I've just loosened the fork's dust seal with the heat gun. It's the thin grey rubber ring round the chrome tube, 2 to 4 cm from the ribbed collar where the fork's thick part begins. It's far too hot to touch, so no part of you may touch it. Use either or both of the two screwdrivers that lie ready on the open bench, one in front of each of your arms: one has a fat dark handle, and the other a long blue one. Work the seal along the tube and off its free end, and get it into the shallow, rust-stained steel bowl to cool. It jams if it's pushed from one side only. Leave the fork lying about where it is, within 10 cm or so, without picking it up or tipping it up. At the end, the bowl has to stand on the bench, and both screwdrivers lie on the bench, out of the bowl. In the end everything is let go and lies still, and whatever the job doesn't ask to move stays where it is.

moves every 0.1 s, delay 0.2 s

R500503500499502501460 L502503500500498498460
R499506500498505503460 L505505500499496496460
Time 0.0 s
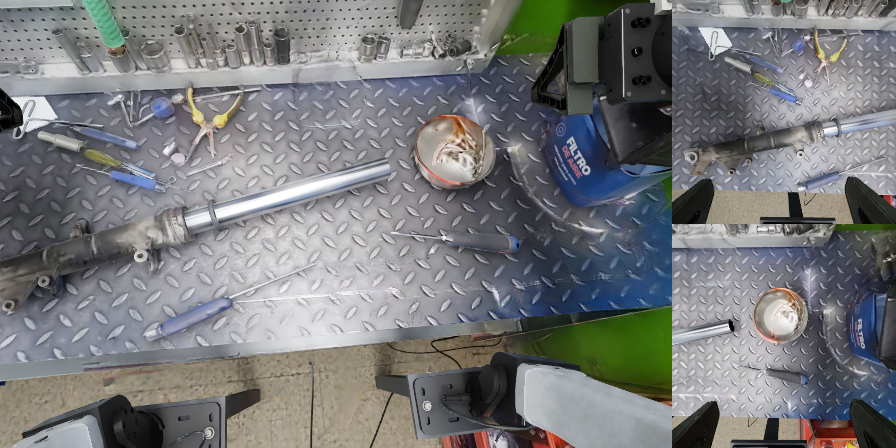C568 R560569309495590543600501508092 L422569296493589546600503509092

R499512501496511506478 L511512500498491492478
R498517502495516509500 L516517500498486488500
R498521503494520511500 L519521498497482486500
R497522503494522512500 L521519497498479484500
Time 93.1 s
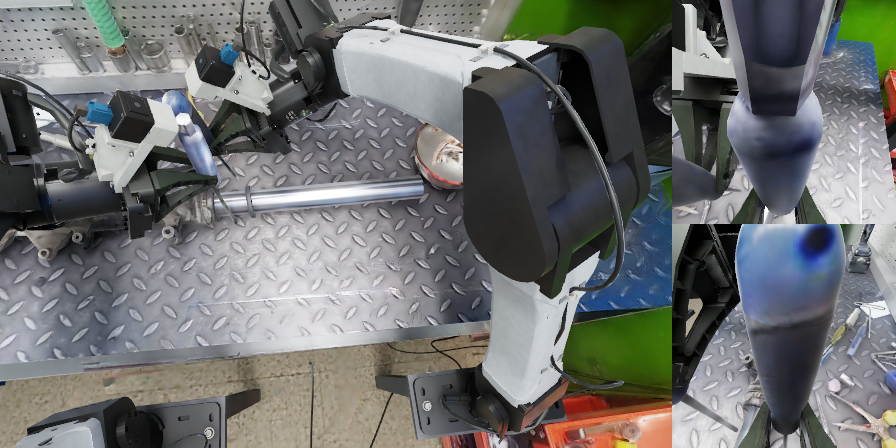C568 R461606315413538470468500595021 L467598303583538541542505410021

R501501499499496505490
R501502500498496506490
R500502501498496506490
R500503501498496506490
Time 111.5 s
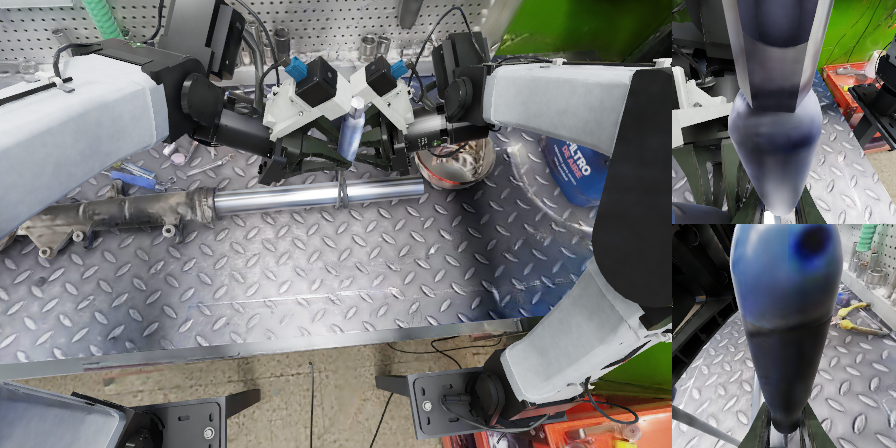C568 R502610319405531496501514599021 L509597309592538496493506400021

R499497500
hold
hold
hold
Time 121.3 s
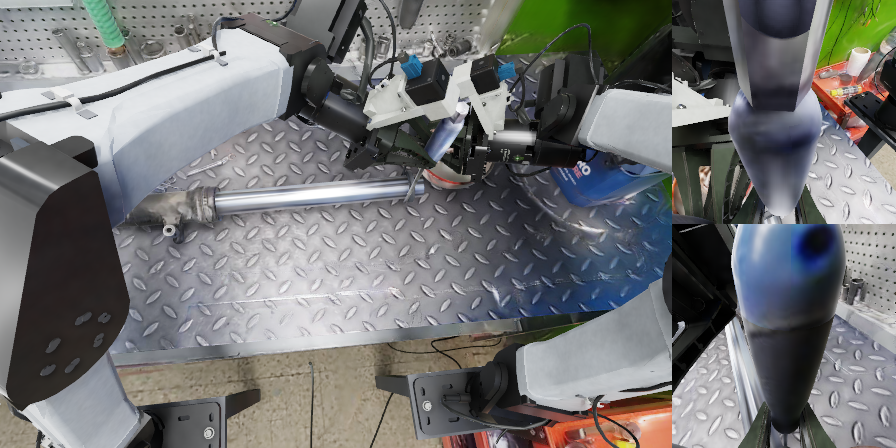C568 R530608323409531527533515593021 L535597309590536478471512405021

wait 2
R500499500
R501499500 L501500500
R502499501500501501490 L502500500
R503499501 L503500500
R504499501 L503499500501501500490
R505499501500502501490 L504499500
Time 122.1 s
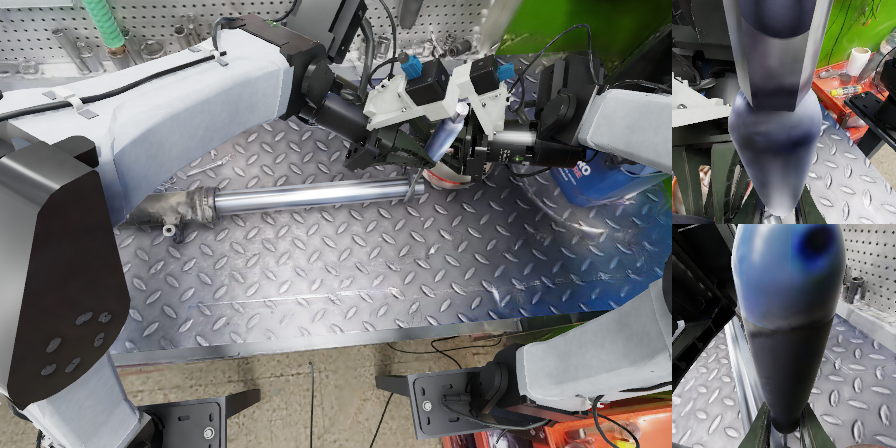C568 R530608323409531527533515593021 L535597309590537478472512405021

R505498501 L504498500
R505499501 L505498500
R505499501500502501490 L505497500501502498490
R506499501 L505497500
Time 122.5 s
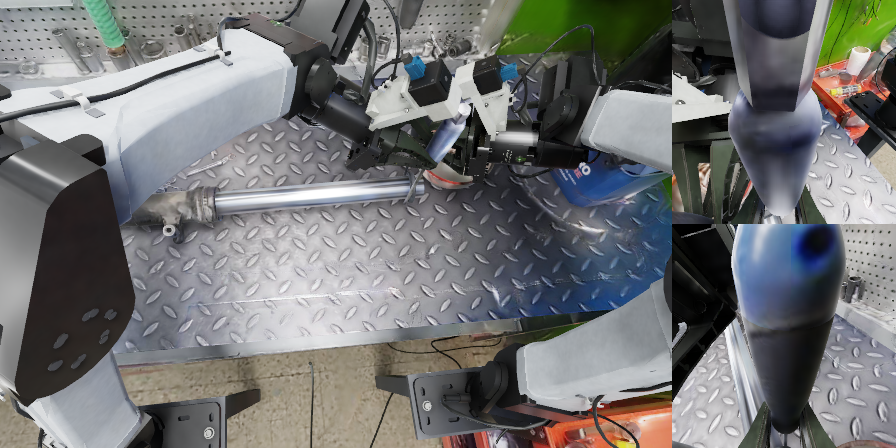C568 R531608323409531528534516593021 L536597309590537477471511405021

R505499501500502500490 L505497499
R505498501 L504496499502502498490
R505499501 L505495499502502498490
R505499501501502500490 L505495499502502498490
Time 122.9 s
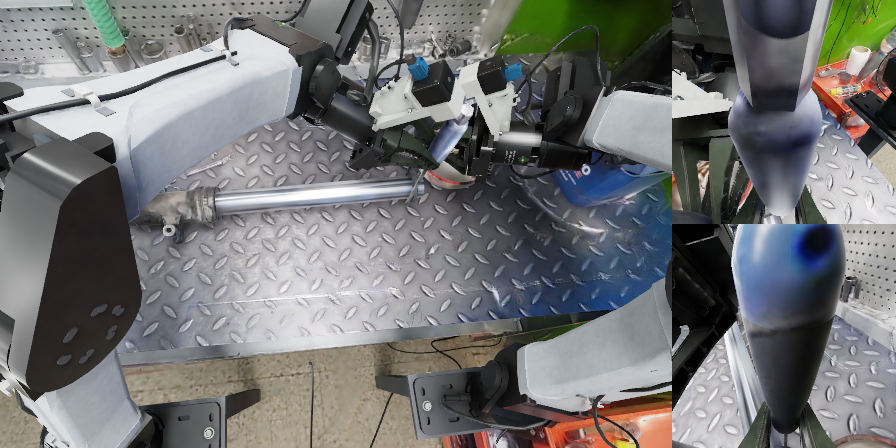C568 R532608323409530529535516592021 L537598309590537477471511405021

R505498502 L504495499502501498490
R503499501 L502496499
R502498501 L502496499
R502498501 L502496499
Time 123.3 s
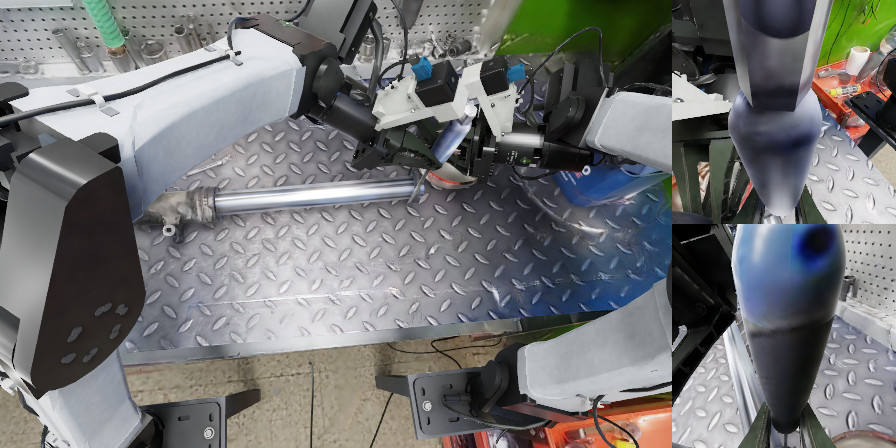C568 R533608323409530530535517592021 L538598309590537476470511405021

R502498501 L501496499
R502498501 L501497499
L500497499
L499498499
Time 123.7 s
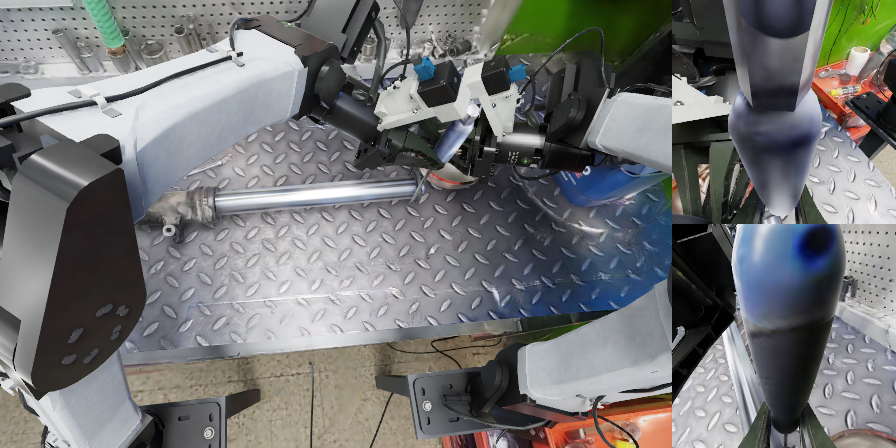C568 R534608323410530530536516592021 L538597309590537476470512405021

L499498499
L499498498
L499498498
L499499498
L499499498
L499499498
L499498498
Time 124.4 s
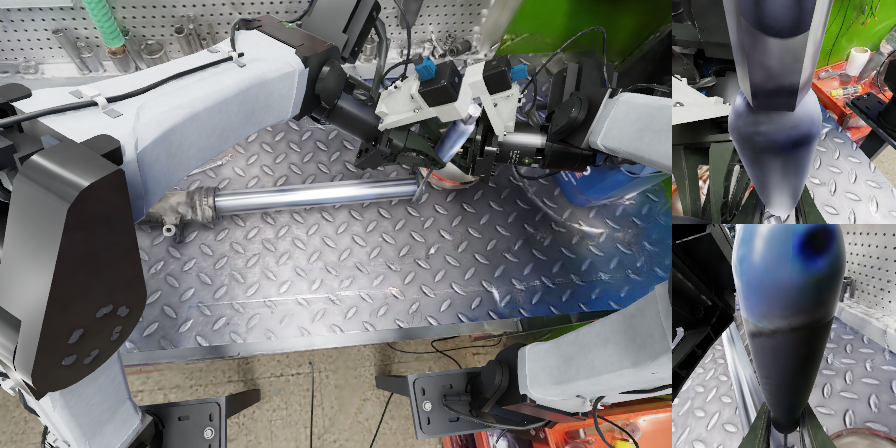C568 R534608323410530531536516592021 L539597309590536476470513406021

L500498499
L500498499
L500498499
L500498499
L500498499
R501500500 L500498500
L500497500
R502500500 L501498500
R502500500 L502498500
R502500501500501500490 L502499500500501500490
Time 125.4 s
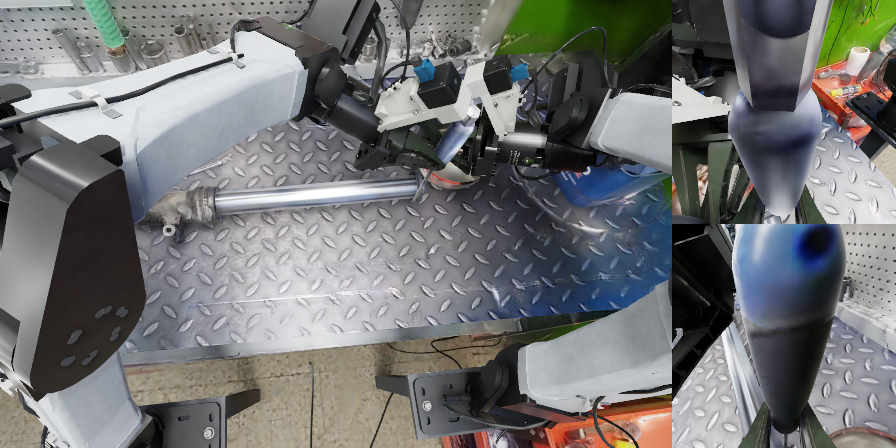C568 R534608324410530531537516592021 L539597308590536476470513406021

R502499501 L502499501
R502500500 L503499501
R502500500 L503498501
L503498501
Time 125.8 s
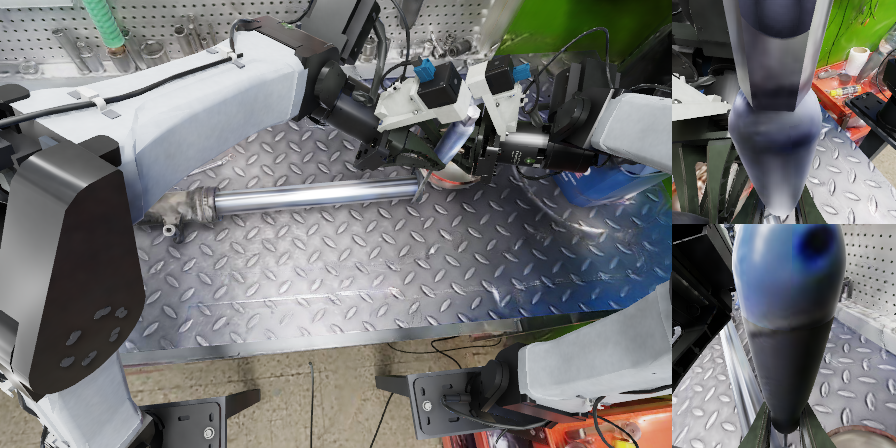C568 R534608324410530531537515592021 L538597308590536476470513406021

L504498501
L504498501
L503498502
L502499502
L501502502
L501504501
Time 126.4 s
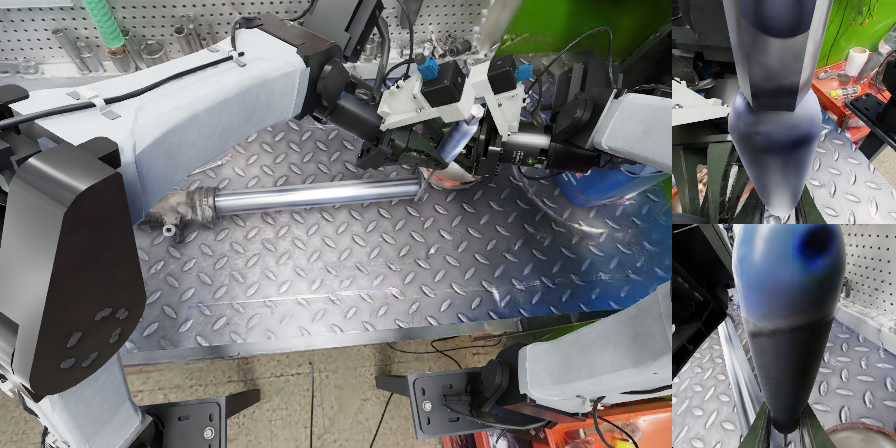C568 R535608324410530532538516591021 L539596308590536476469513406021

L501504501
L501504502
L501504502
L500504501
L500504501
L500504501
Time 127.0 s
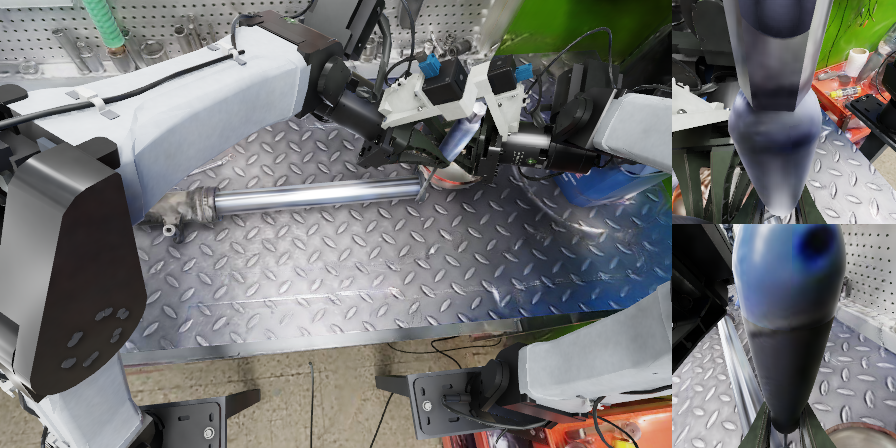C568 R535608324410530532538516591021 L539596308590536475469514406021

L500504501
L500503501
hold
hold
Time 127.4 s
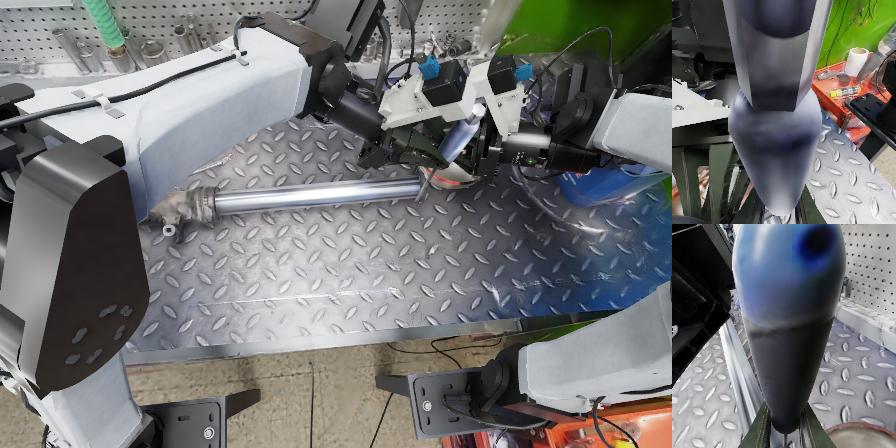C568 R535608324410530532538516591021 L539597308590536475469513406021

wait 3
R498501501
R496501502500499500490
R495501502500498500490
R493499505501497500490
R490497506502496500490
R489492506504496499490
R490488506505496499490
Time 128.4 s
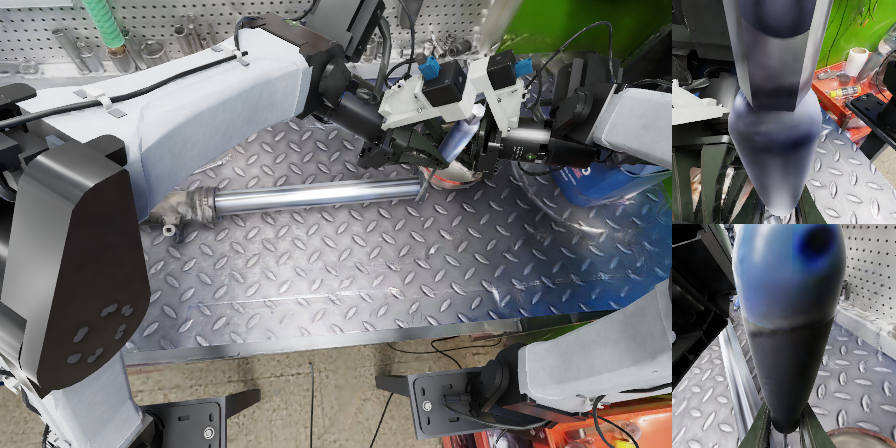C568 R534607325410530531536514592021 L540597308590536475469513406021

R493483505507498498490
R496479503508499498490
R498475500509500498490
R498470500511500498490
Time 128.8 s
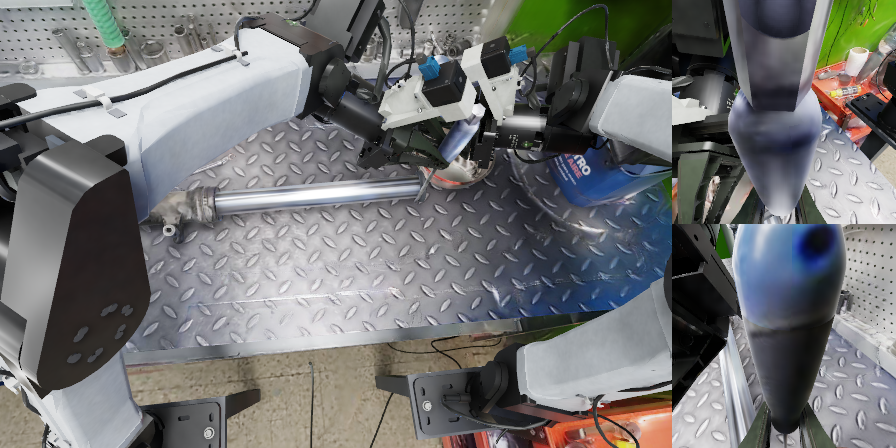C568 R532604327409530530534509594021 L540597308590536475469513406021

R499468501511500498490
R500470502509501498490
R501475505503504500490
R502479507497507501490
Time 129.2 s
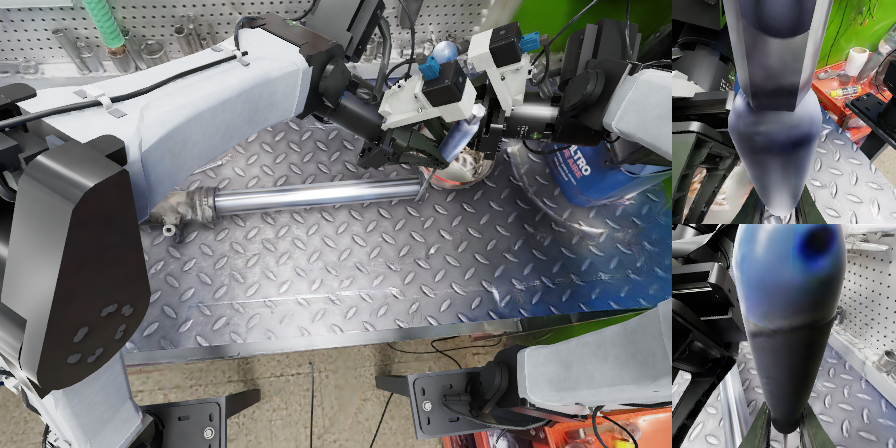C568 R532596327410529533534498594021 L540597308590536475469513406021

R504486511489511503490
R505491513482514505490
R507496514478516507490
R508499513475517507490
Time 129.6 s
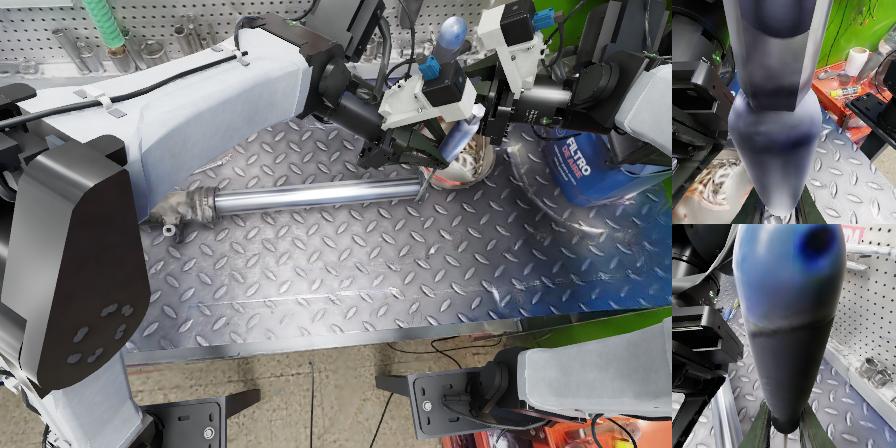C568 R533592331412528539541501591021 L540597308590536475469513406021

R510501511474518508490
R512502511476519507490
R514502511477519508490
R516504509477519508490
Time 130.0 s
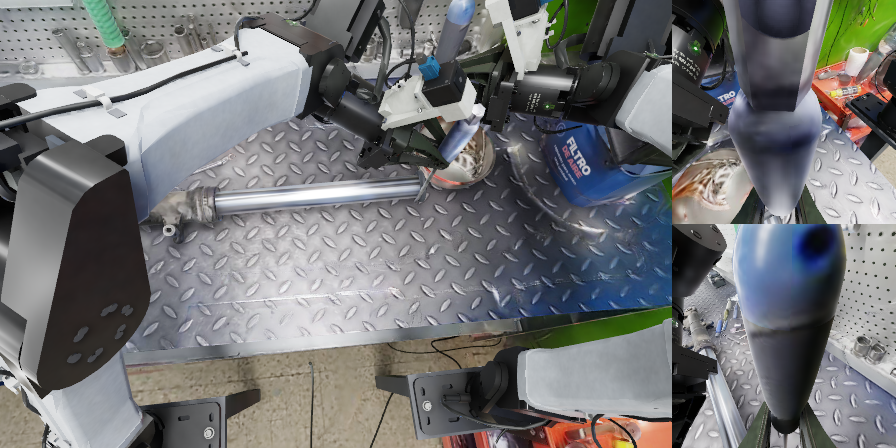C568 R535592336416531544551521583021 L540597308590536475469513406021

R519505507477520508490
R521506506478521507490
R521507504479521507490
R522508503480521507490
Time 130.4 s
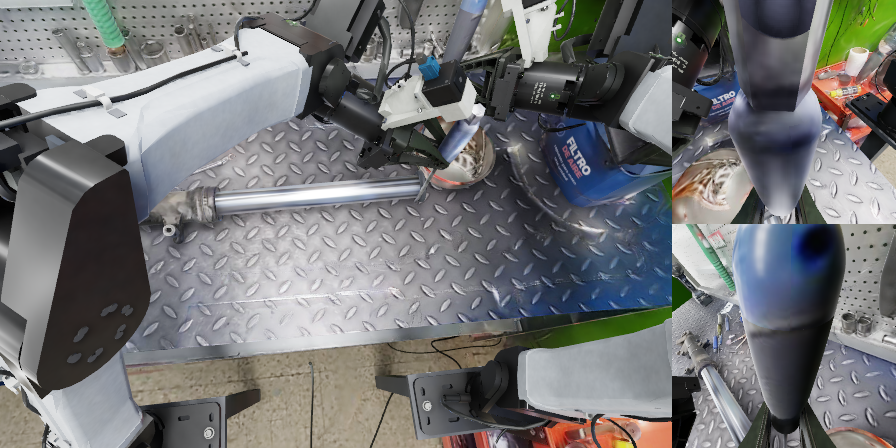C568 R539594339421536550562542567021 L540597308590536475469513406021

R522509500480521507490
R522510498480521507490
R520512496480521508490
R519514494480522508490
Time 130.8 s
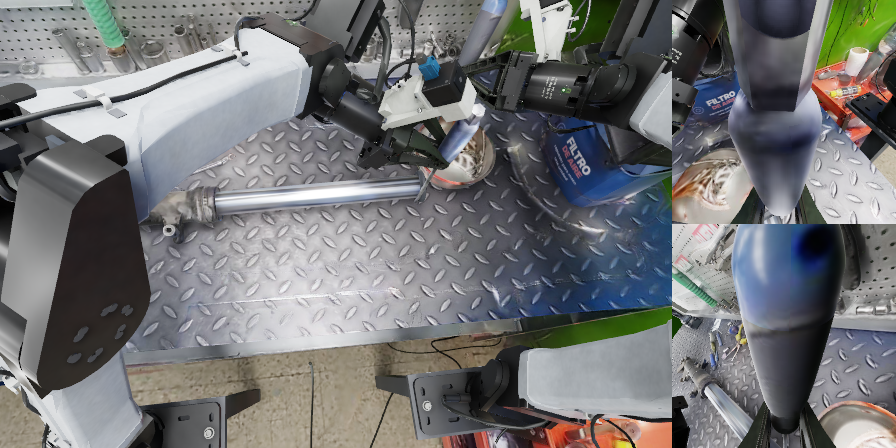C568 R546596342429542557569559542021 L540597308590536475469513406021

R516515493480522508490
R515514493480522508490
R513513493481522507490
R511514492481523507490
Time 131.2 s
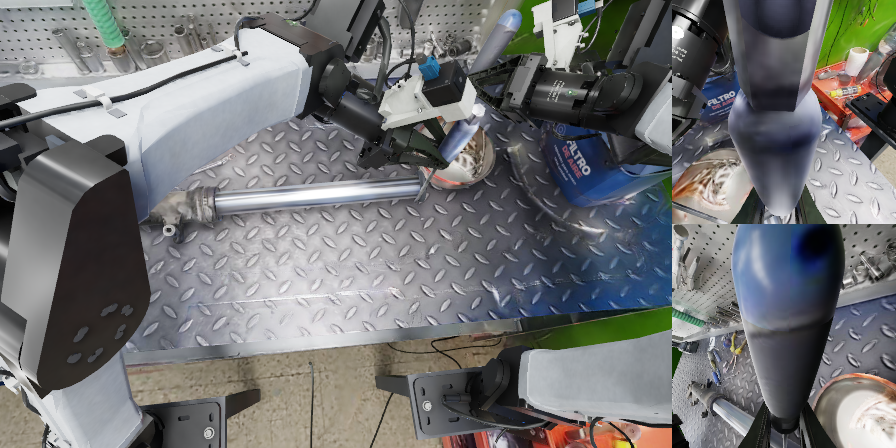C568 R551600341437548560569571516021 L540597308590536475469513406021

R509515491481524508490
R507516491481524508490
R505516491482524508490
R502515491483523507490
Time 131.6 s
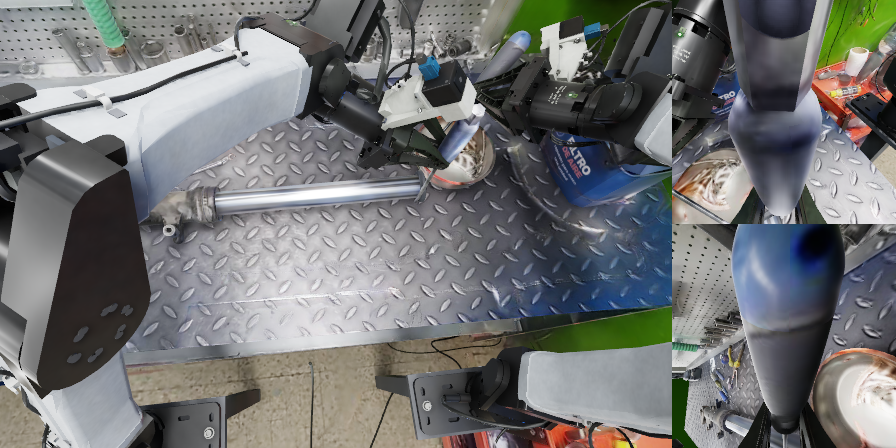C568 R554604340445555563564576488021 L540597308590536475469513406021

R503514489483524507490
R504514487483524507490
R507514485483525507490
R508515482483525507490
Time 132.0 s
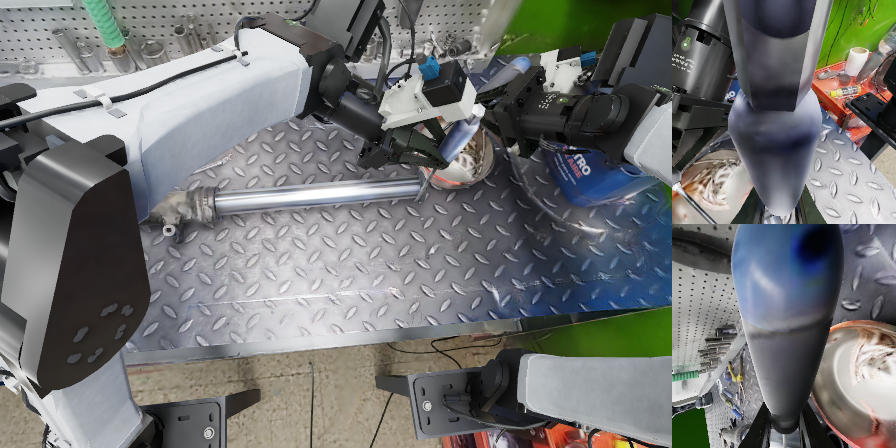C568 R554608338453562563553577464021 L540597308590536475469513406021

R511515479484525507490
R512515477484525507490
R515514475484525507490
R518514474485526507490
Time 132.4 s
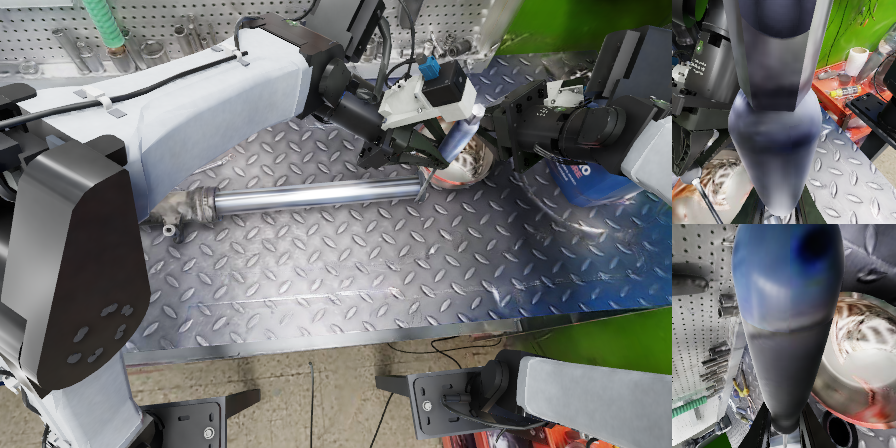C568 R556612332460569561536573441021 L540597308590536475469513406021

R520513473486526507490
R523513471485526506490
R523513470485526506490
R522512470487525506490
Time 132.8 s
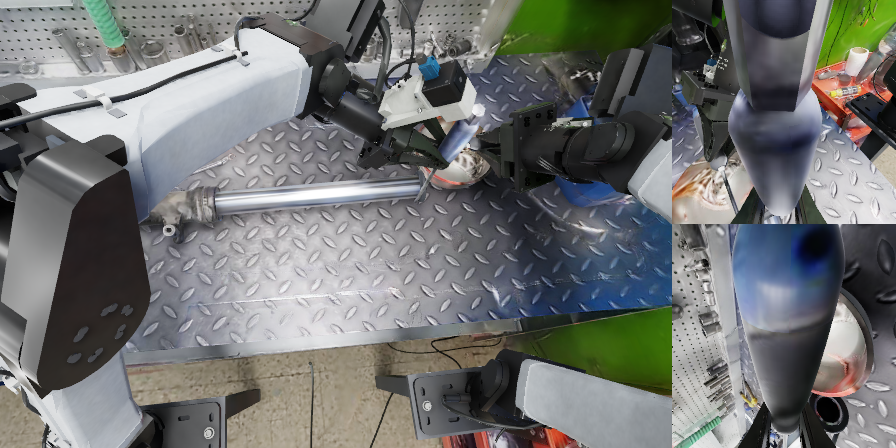C568 R560615325467575557516564425021 L540597308590536475469513406021

R520511474489522504490
R517511477491519503490
R516511481493515501490
R515513482494513500490
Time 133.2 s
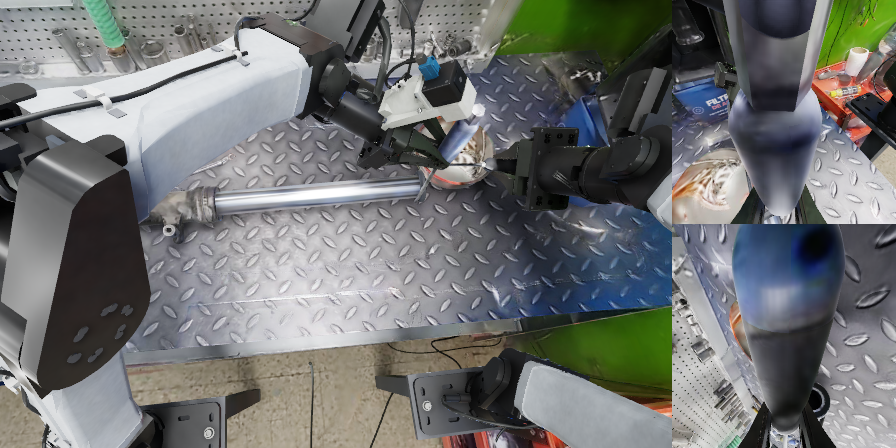C568 R566617317472579554496555417021 L540597308590536475469513406021

R515514483495511500490
R515516483495510499490
R514518484494509500490
R512520485493508500490
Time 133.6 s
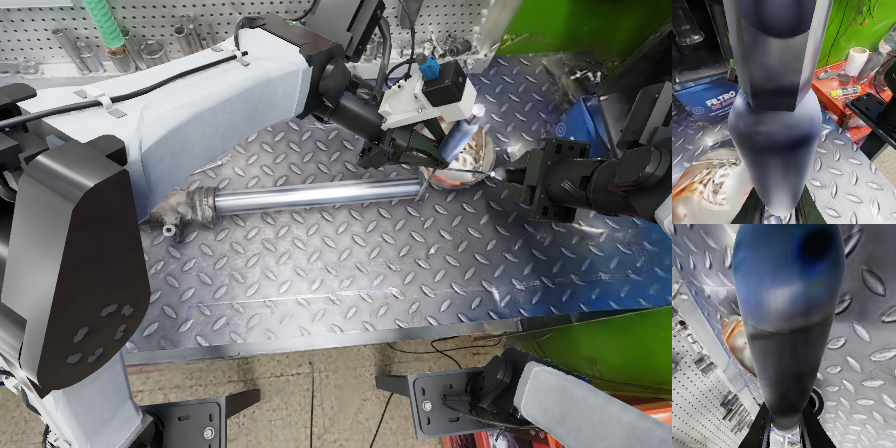C568 R570619314475581553487552415021 L540597308590536475469513406021

R510522487492507501490
R508526487490506502490
R505529488489505502490
R504528489489504502490
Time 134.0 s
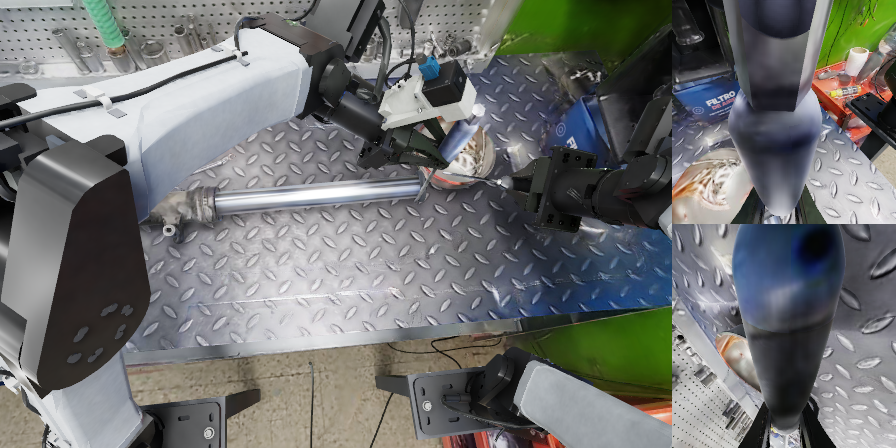C568 R572622312476582551482548414021 L540597308590536475469513406021

R503524490490504501490
R503521491491504501490
R503518493492503500490
R503518493493503500490
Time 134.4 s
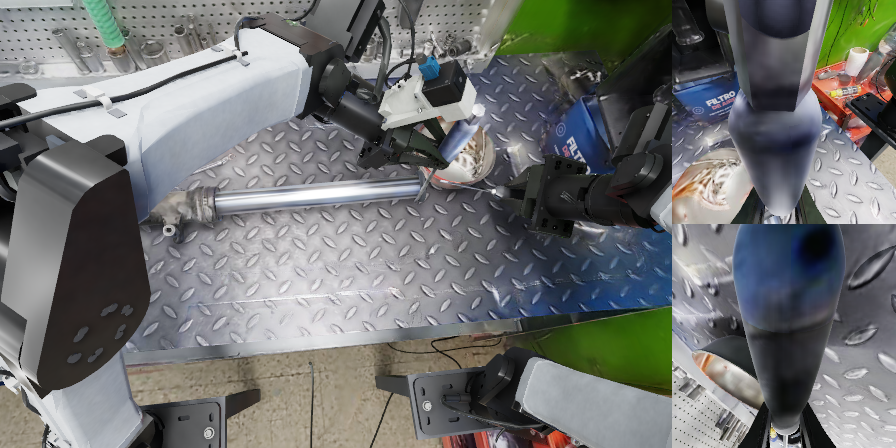C568 R572628311473585545480541411021 L540597308590536475469513406021

R504515494494503499490
R504513495494503499490
R504513496494503499490
R504511497495503499490
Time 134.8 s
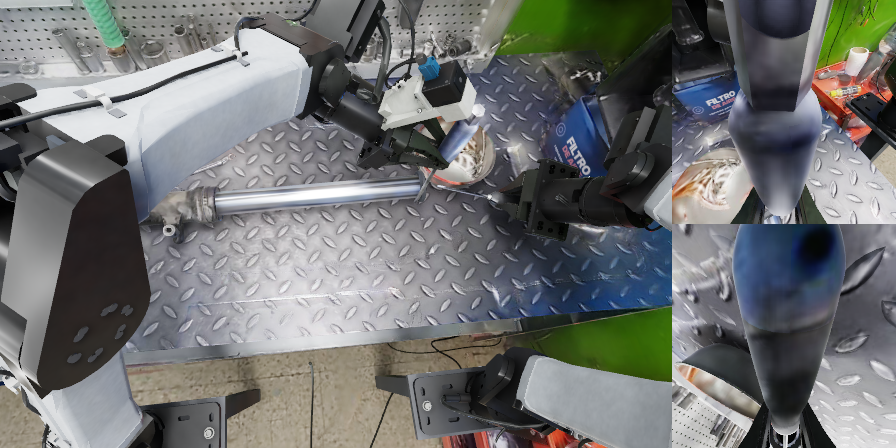C568 R572631310471586542479537409021 L539597308590536475469513406021

R505507498497503498490
R505505498498503497490
R505504498498502497490
R505504498498503497490
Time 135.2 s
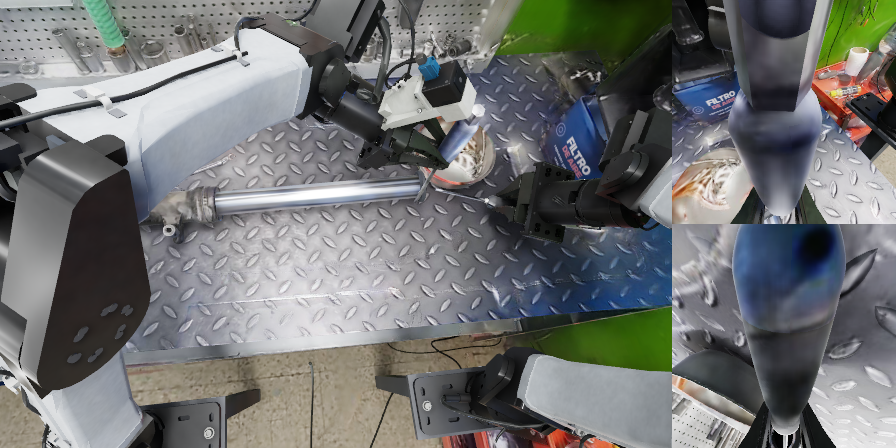C568 R571633310470587540479535409021 L539597308590536475469513406021

R506504498498503497490
R505504498498502498490
R503503499
R501503499
R501502500
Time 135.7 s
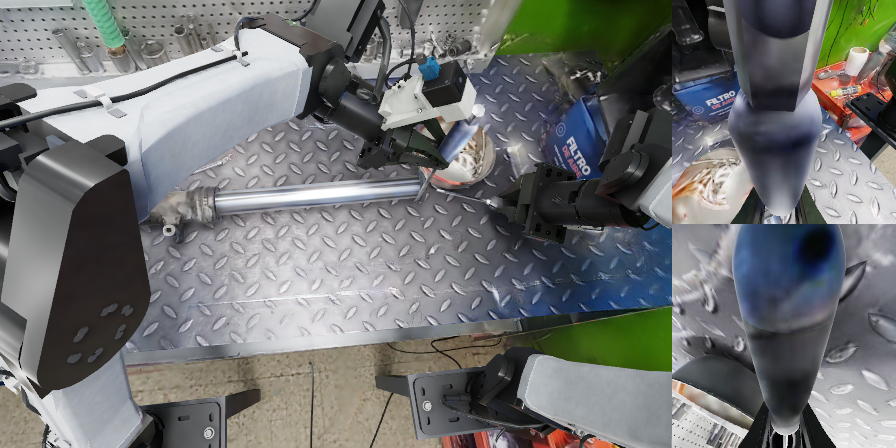C568 R573633309473588539478534408021 L539597308590536475469513406021

hold
hold
hold
hold
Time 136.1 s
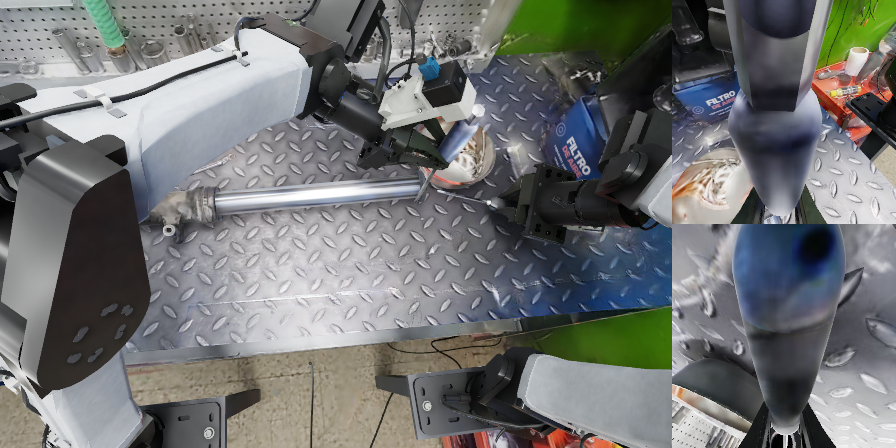C568 R573634309473588538478533408021 L539597308590536475469513406021

R499500500
R499500501
R498501502
R497501503499499500490
R497502504
R496501506499498500490
R496499507500497500490
